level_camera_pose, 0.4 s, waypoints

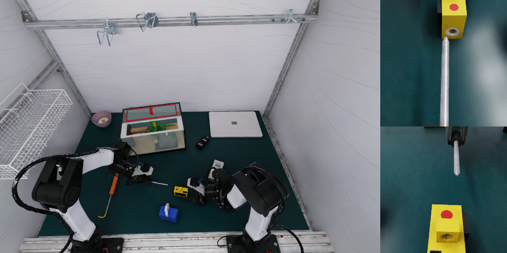R -32 815 334, -93 33 12, 13 -1 99, 63. L -207 801 381, 75 64 -15, -19 0 -98, 16. Camera 856, -1 74 67, 100 2 0
R492704333407533512513499599063 L448700345575564485481500402016

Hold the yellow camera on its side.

R490706335407535515516500599064 L448700345575564485481500402000
